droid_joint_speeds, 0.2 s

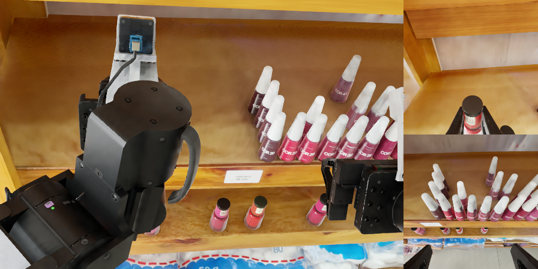R joints -18 51 65 -48 -16 -10, 276 -270 307, 84 2 -54, 1 -100 -1, 94. L joints -48 83 72 0 -47 -7, 376 -6 349, 99 -1 -14, -1 -100 -4, 21. Camera 0 -7 704, 63 -15 -77, -10 -99 11

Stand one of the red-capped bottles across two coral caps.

[0.00, 0.00, 0.00, 0.00, 0.00, 0.00, 0.00, 0.00, 0.01, 0.01, -0.01, -0.02, -0.02, 0.84]
